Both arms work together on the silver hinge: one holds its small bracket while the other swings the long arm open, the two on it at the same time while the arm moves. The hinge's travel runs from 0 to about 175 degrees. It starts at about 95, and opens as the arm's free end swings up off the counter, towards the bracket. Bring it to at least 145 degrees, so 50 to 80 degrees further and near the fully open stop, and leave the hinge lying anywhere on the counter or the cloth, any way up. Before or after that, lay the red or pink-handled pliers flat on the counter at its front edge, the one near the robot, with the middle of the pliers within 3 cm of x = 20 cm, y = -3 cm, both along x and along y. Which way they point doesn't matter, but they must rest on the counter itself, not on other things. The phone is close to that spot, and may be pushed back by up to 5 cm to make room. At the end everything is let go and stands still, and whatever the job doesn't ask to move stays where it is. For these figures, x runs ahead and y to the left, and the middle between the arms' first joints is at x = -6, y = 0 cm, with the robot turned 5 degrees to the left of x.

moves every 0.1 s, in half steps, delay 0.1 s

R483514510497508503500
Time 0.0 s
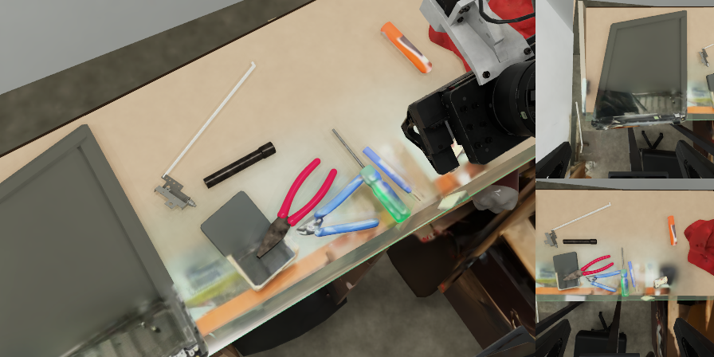C569 R543618313477588541586499551094 L423618243477589539586500551094

R465526520492516503500
R434552541485532509495
R413570560482546512495
R398582573480560515493
R392584582481568518495
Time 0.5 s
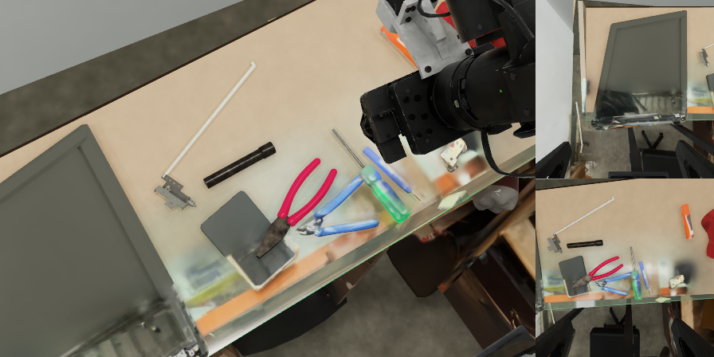C569 R530629318480592532592507538088 L423618243477589539586500551094

R389580584483574519493
R385576587485576520500
R381568587487576520494
R381566587486576522500
R381570583484574521494
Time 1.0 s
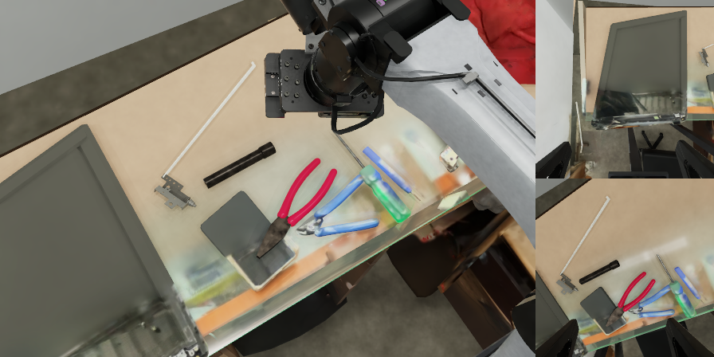C569 R507649332485596523599516497078 L423618243477589539586500551094

R382576579480574520500
R393578564479568517494
R406582550478562516500
R430584530477554512495
R442584523478548510500
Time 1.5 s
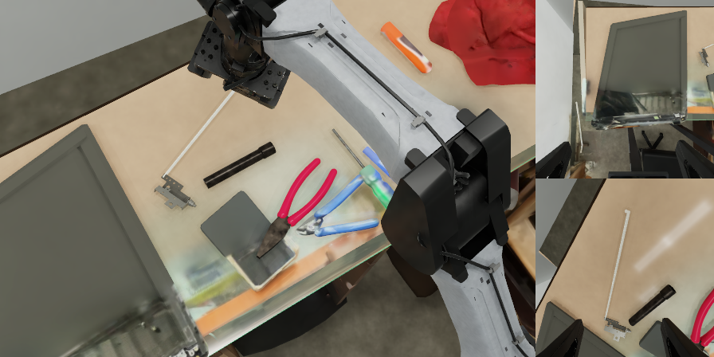C569 R487665346483597520589523461070 L423618243477589539586500551094

R466558507484532506500
R484530497489520504500
R495506491495510502500
R496500494497506501500
R498500495
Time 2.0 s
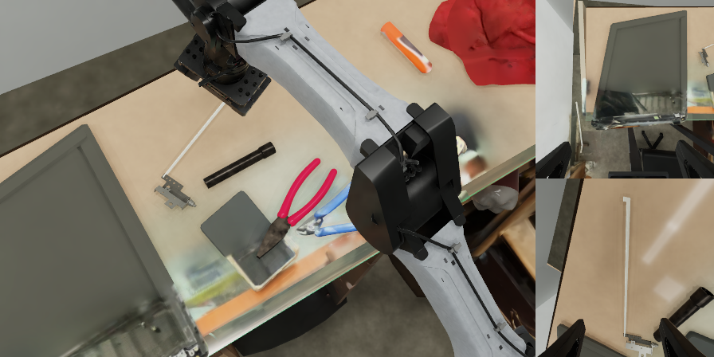C569 R482674349483597515580523445068 L423618243477589539586500551094

R498500495
R498500495
R500500496
R500500496
hold
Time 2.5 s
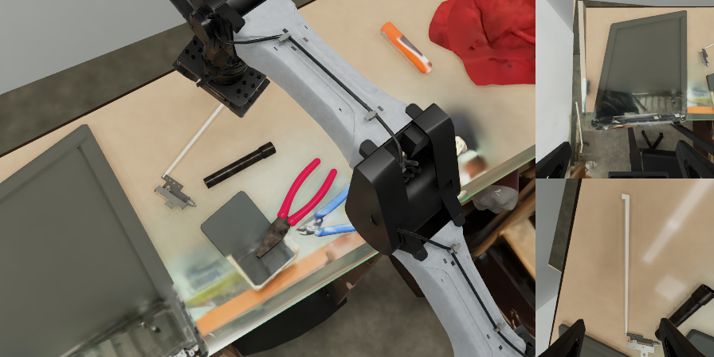C569 R481674349483597515580523444068 L423618243477589539586500551094

hold
hold
R498522504498500499482
R493544510496500498482
R489566515496500498465
R487582519496500498474
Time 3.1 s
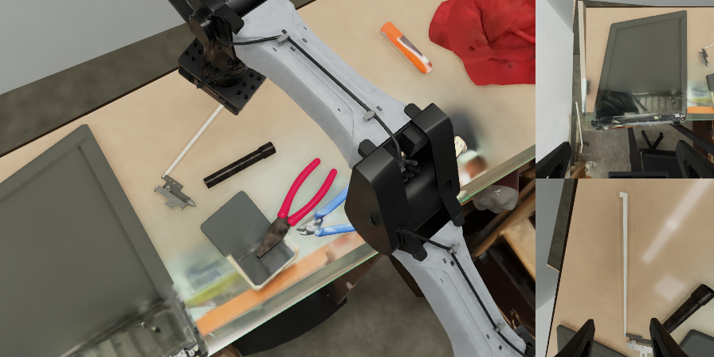C569 R481675348483598514580522444045 L423618243477589539586500551094

R487580520496500500486
R487568519
R488556517
R488544517499498502500
R492538514
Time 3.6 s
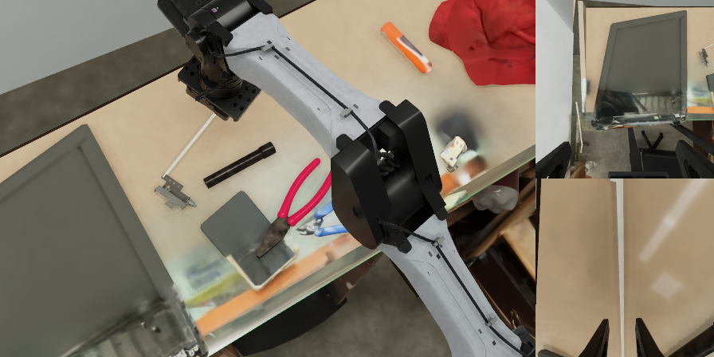C569 R479687350484598511580519443025 L423618243477589539586500551094

R494538513
R495530511
R495528511502500501495
R497532512500500500495
R497538512
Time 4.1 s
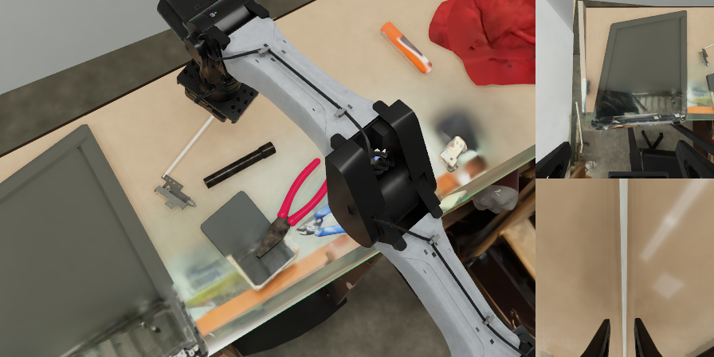C569 R479690350484598511580519443022 L423618243477589539586500551094

R500536509
R498528510
R497516512
R497514512
R498514510
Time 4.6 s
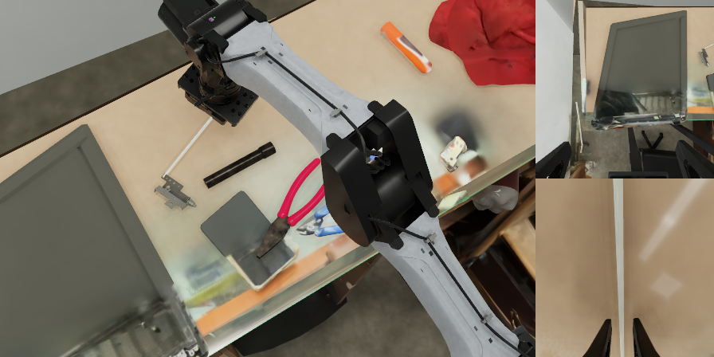C569 R479693350485598509580518443021 L423618243477589539586500551094

R498514510
R496512509
R498508505
R500510504
R503508499
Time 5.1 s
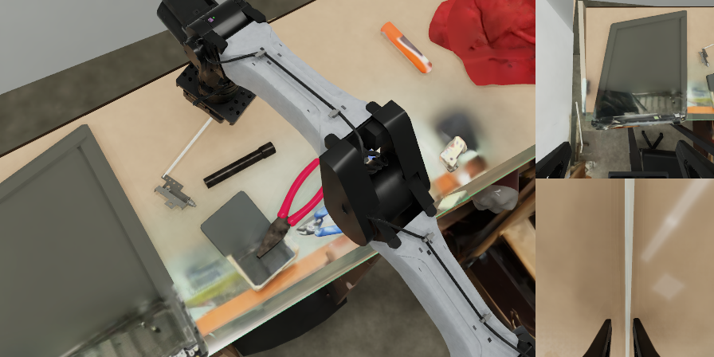C569 R478693351484598511580519443021 L423618243477589539586500551094

R503508499
R503510499
R503508499
R503508499
R503508499
R503508499
R503508499
R503508499
R503508499498498499479
R503508499498500499479
R503506499498500499493
R503504497
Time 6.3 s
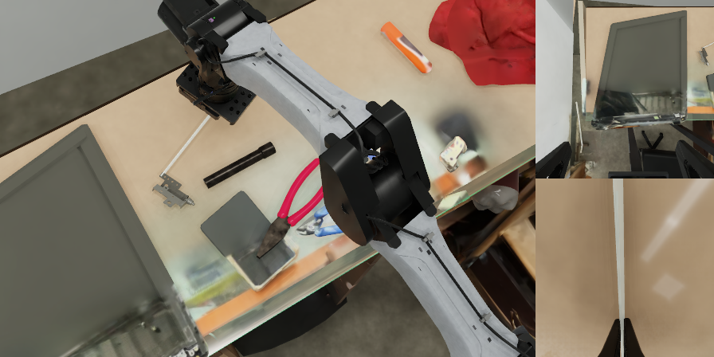C569 R478694352483598511580520444005 L423618243477589539586500551094

R503504497
R503504497
R503496497497500501496 L511508514505498498500
R503486497 L525516528508496497500
R503474497496500505496 L540524548515494496491
R505462498494500508496 L543520561523490497491
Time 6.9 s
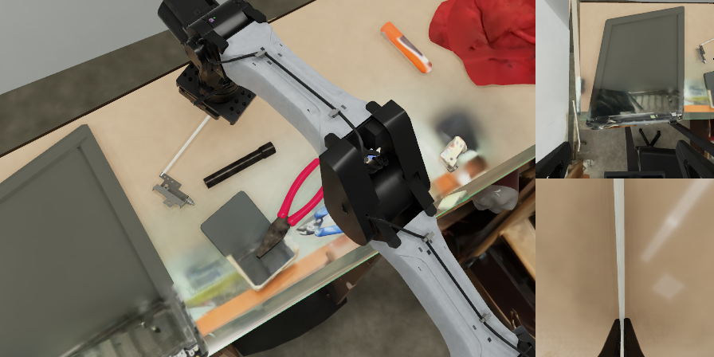C569 R478694352483598511581520444005 L426622245480590538586498550093

R507454499496498509496 L537514560527486499495
R505444498494498513496 L533510565530482500493
R504436495494498515496 L533510569530480500493
R502428495495498517496 L535512574533480499500
R502426495496498520496 L534512576534480497493
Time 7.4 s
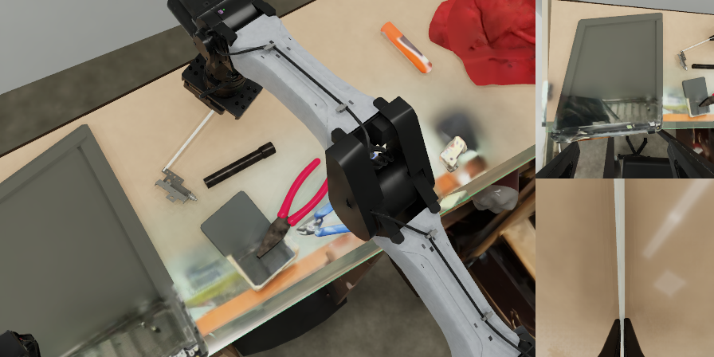C569 R479693353479597508580522444005 L439630257483587547585488552080

R503422493496498520496 L533512578534478497493
R503418493495496522496 L533508578536478498500
R502416495497496523496 L534506581537478496492
R503416493497496523496 L534506581538478497493
R503414493497496521496 L534502582538478497500
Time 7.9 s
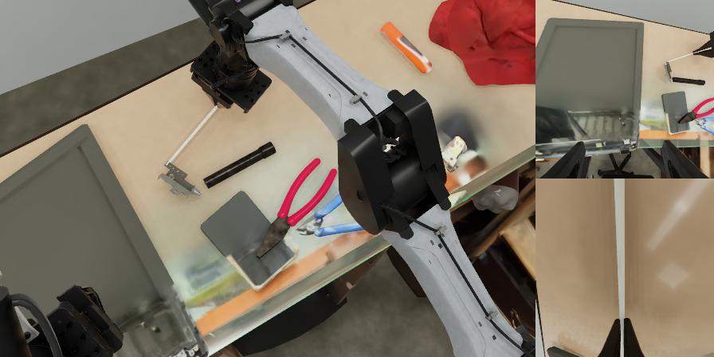C569 R481691353472596503579525443005 L449638268483582555581479555068

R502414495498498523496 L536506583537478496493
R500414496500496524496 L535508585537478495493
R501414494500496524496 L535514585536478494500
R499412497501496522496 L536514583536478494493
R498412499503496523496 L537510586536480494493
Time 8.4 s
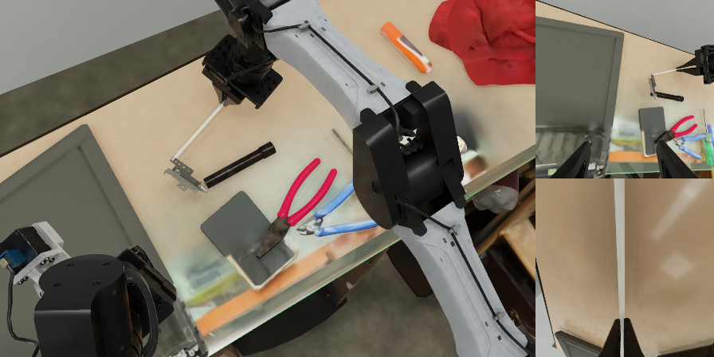C569 R483688353463593497577529443005 L461645281482573566575467557057

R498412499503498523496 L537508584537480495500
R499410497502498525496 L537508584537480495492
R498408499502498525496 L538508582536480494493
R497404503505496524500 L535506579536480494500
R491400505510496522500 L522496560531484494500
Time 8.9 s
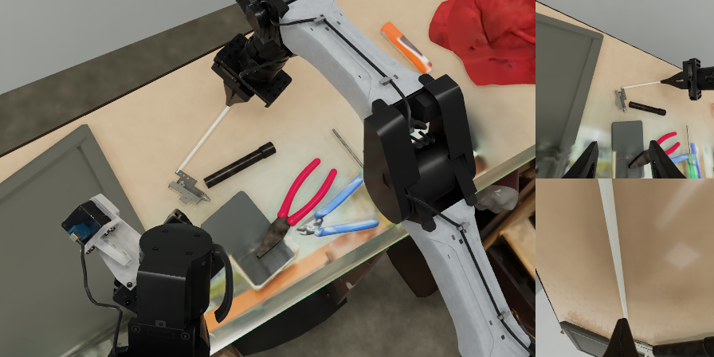C569 R485688353456589492574531440000 L472653295479564574569456557047

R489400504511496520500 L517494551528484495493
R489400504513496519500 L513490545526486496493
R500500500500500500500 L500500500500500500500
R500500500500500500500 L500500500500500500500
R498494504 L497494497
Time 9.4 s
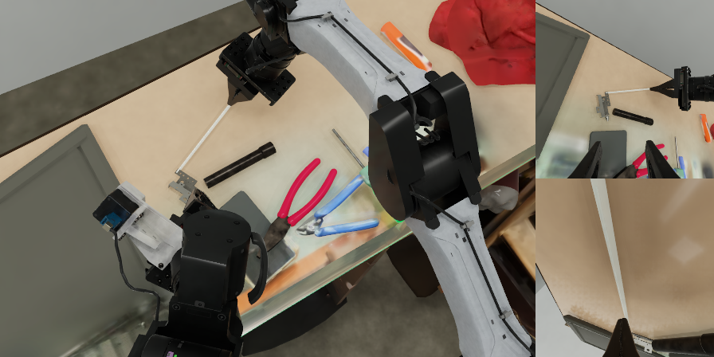C569 R485690352454588489573531439000 L475655299478560577567452557040

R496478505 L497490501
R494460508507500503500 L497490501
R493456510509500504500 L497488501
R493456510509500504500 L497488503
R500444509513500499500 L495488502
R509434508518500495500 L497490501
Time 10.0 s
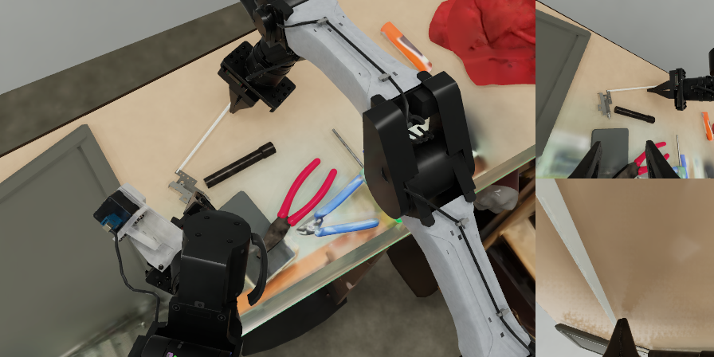C569 R486693352455588487574529439000 L475655299478560577567452557040

R517414505524500484514 L497490501
R524396500529500478507 L497490501
R514392497533500471532 L497490501
R498398490533500464525 L497492501
R481408489532500462540 L497496501
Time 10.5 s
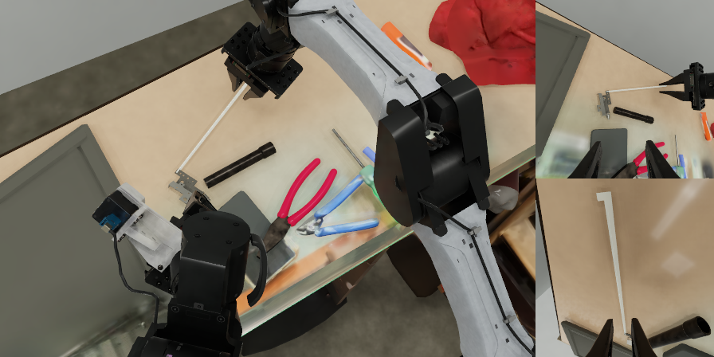C569 R489681354465594500577529443026 L475654299478560577566451556040

R474412489533502460534
R491448490521504468523
R515500487504508471506
R533534480489508475500
R533532490490508483500
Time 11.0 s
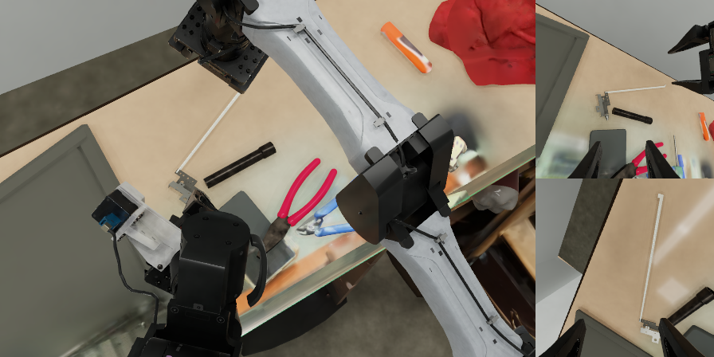C569 R481667352479596517583527450067 L475654299479559578567451556040

R522516494494506489500
R513502499501506494500
R507498503
R504500502
hold
